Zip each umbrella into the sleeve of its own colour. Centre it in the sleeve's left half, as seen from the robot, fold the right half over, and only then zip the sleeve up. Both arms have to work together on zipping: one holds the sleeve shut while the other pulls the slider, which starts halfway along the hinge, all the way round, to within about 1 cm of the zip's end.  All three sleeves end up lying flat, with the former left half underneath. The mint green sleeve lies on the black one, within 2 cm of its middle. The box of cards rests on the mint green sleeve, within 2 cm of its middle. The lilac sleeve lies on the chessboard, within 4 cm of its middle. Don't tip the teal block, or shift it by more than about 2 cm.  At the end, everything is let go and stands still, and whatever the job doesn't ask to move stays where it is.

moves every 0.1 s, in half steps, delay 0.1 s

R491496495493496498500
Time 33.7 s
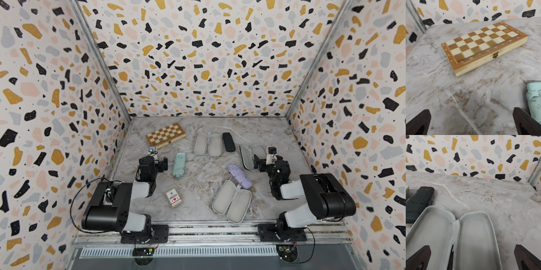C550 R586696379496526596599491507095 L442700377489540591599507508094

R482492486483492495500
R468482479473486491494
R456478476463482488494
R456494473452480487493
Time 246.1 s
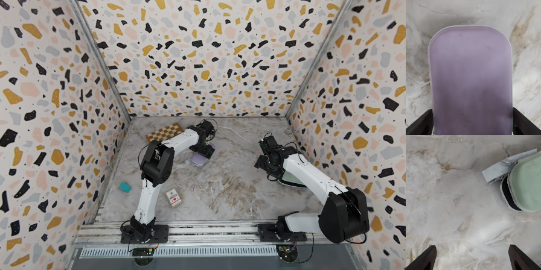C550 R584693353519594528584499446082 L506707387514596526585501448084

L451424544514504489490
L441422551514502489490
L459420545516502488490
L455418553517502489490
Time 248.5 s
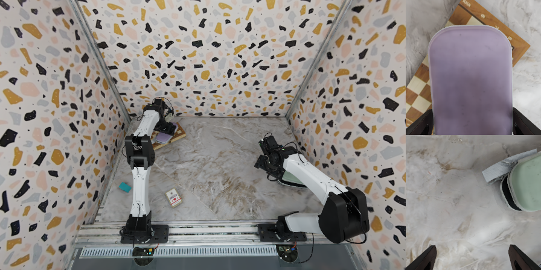C550 R584693353519594528584499446082 L452701422510595531594502465084

L484466518508504494490
L486464518511504494490
L490462516511506494490
L491464517511506494490
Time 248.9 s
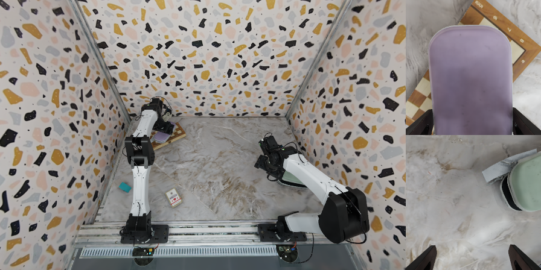C550 R584693353519594528584499446082 L448701423510595530594501466084

L488464520511504494490
L488466520511504494490
L491464515511504494490
L497464512511506494490
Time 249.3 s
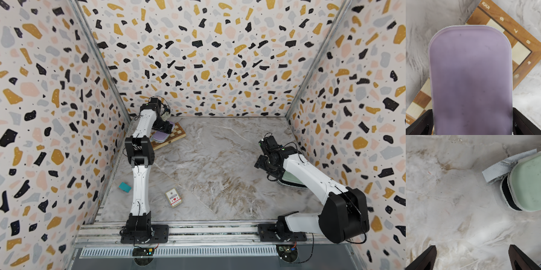C550 R584693353519594528584499446082 L446702425509595530594501467084

L501462512511506494490
L503460513511506494490
L503460513511506494490
L504462512511506494490
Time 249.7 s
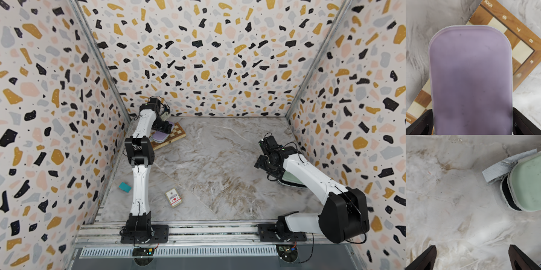C550 R584693353519594528584499446082 L446701425510595530594501466084

L502468509509504495490
L501476504508502497490
L499478506506502498490
L501478504
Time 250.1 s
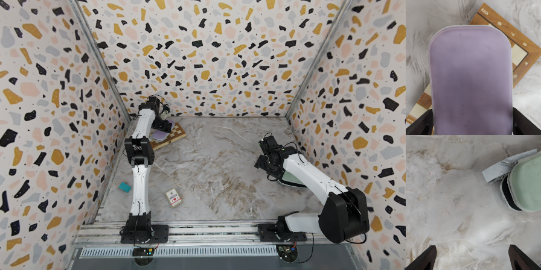C550 R584693353519594528584499446082 L446700425512594531593500465084

L501478504
L500484503
L500488503
L501488502
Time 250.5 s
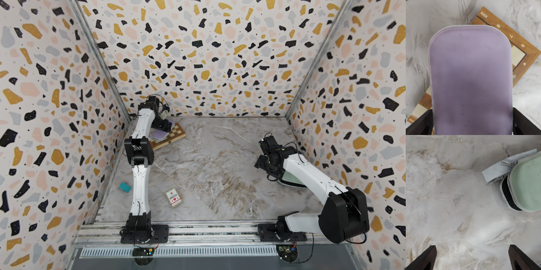C550 R584693353519594528584499446082 L446699426513594532593500464084

L500488503
L500488503
L501488502
L500492500
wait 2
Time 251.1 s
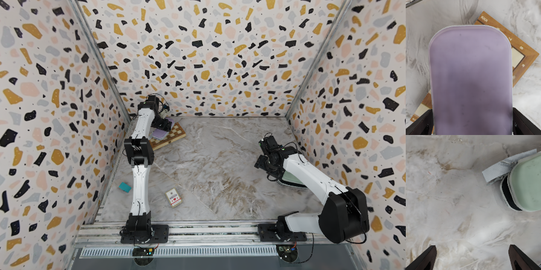C550 R584693353519594528584499446081 L446697426513593534593500464084

L502508499
L503516500
L504530505
L505540509
L504544512
L503534510
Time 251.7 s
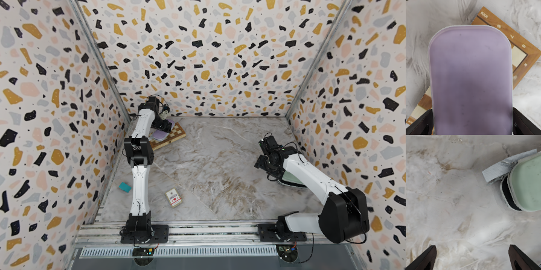C550 R584693353519594528584499446081 L446701426513594533593500464084

L501524512
L501520512
L502524509
L501524504
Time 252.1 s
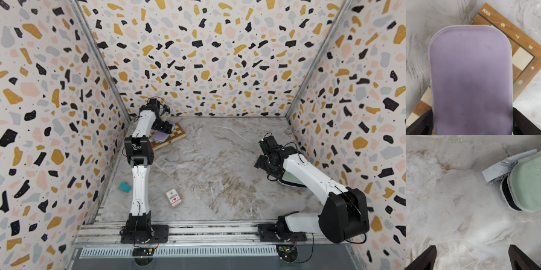C550 R584693353519594528584499446081 L446704427513593533593500464084

L501522504
L501522507
L501520507
L501516504
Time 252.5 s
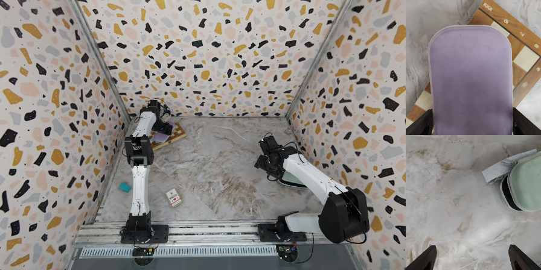C550 R584693353519594528584499446081 L446706427513594533593500464084

L501512504
L501512502
L501512502
L501512502
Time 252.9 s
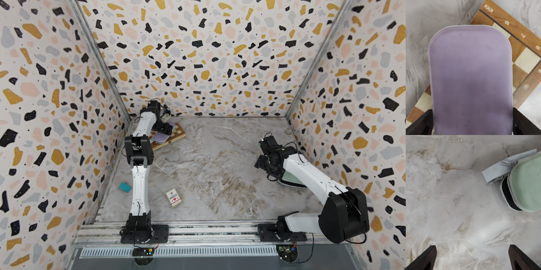C550 R584693353519594528584499446081 L446707427513593534593500464084

L500512500
L500510497
L500510497
L500510497
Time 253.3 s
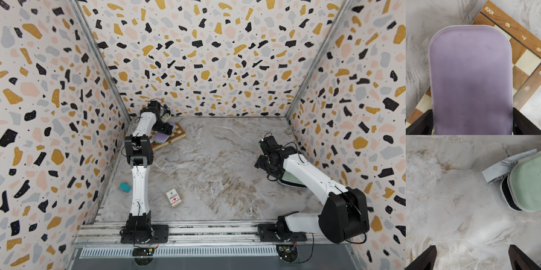C550 R584693353519594528584499446081 L446707428513593535593501464084

L500510497
L500510497
L500508497
L500508497
L500508497
L500508497
L500508497
L500508497
L500508497
L500508497
L500508497
L500508497
L500508497
L500508497
L500506497
L500508497
R481502495500494500500 L500504497498500501514
R460504491500488500500 L499498496498500501511
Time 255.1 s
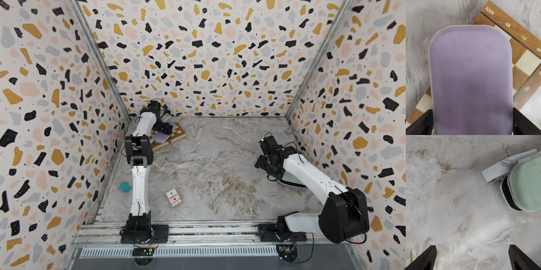C550 R584693353519594528584499446081 L446707428513593535593501464085

R434506483500482500500 L499498496497500500510
R423510479500480500500 L499498496
R431510480499484498500 L500496497
R433514479499484498500 L499486498
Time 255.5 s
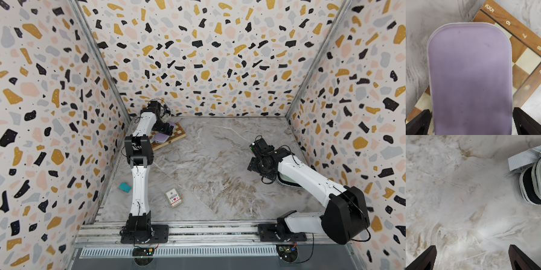C550 R572693351514594531590500457081 L446707427512593534593501464094

R431514480499484498500 L499478498
R421512481500482497500 L498474497
R446508489502490499500 L499484496
R444506493502490499500 L497478490
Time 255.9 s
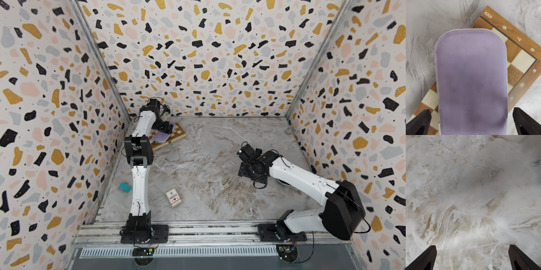C550 R560695346511594531595499470081 L446703428512593535593501464094

R438506493503488500500 L494468487
R420508489503482500500 L493454485
R440508491503486500500 L494462489
R441508493503488500500 L487476470497496500500
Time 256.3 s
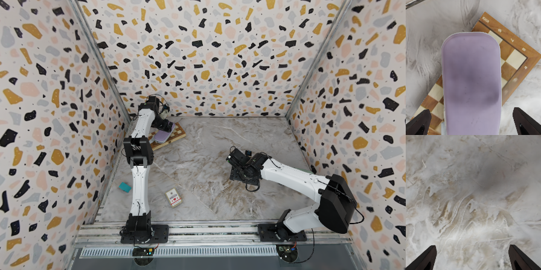C550 R550696343508594532598498479081 L446698427512593536593501464094

R435506492503486500500 L479480453496494498500
R417508489503482500500 L471468441499492498500
R409510485503478500500 L461442447510488500500
R412512485503480500500 L449434448517484499500
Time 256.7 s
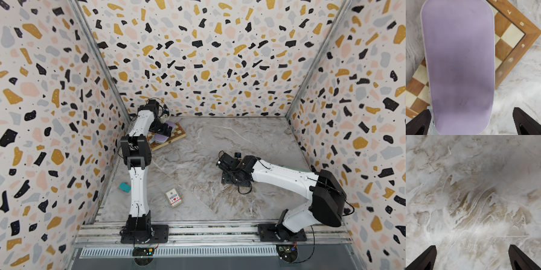C550 R539697340505594533599498490081 L446700417512595527594498465094

R415512485503480500500 L444446442516482500500
R440508491503486500500 L457460465516486500500
R440508491501486502500 L460472465514486502500
R434510491503484500500 L461480457511486501500
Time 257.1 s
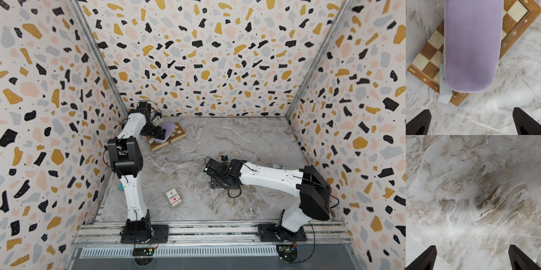C550 R526698337501594534600499501081 L439694407510595531596499472094

R418512486502478499500 L455484436508486501500
R436512487502482499500 L458474457510488500500
R439512487502480499500 L455472459513486500500
R436512487502480499500 L456478453511486501500
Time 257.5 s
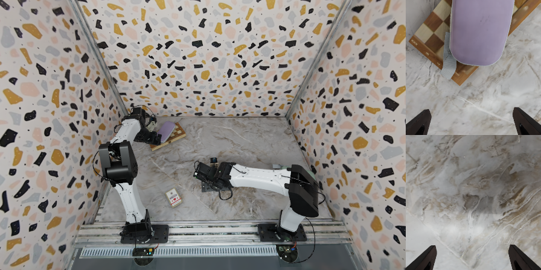C550 R515699334497594534599499511081 L434694397508594532598499478094

R419514485500476497500 L454488432508486501500
R435514485500480497500 L462484451508488501500
R436514484499478498500 L461482454508488501500
R435516482499478498500 L462486451508488501500
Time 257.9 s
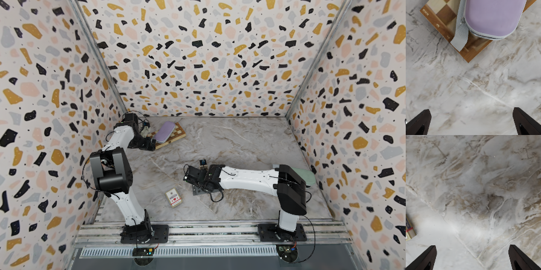C550 R505700332493594534598500520081 L428694387506594533599499485094

R418516480499474498500 L456492431506486501500
R438518480498478497500 L462488448506488501500
R439520477496476495500 L468484459508490501500
R436520477496476495500 L472486461508494501500
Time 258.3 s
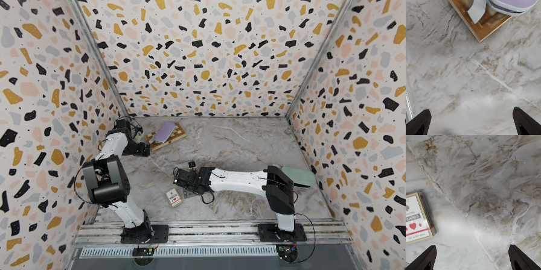C550 R494700330489593535596500530081 L423694378503594533600499493094

R418522473496472495500 L471494447506494501500
R443522473496476495500 L476490463506496501500
R452524471495478494500 L483488478506498501500
R459522477495480494500 L490490487506500501500
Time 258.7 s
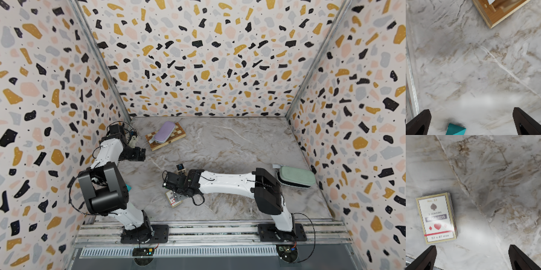C550 R483701327485593534591500541081 L418693371500594534600500498094

R448522480493480495500 L492494483
R454524477493480495500 L492492483
R469524476494484492500 L491490489
R477524477495486494500 L495490494506502498500
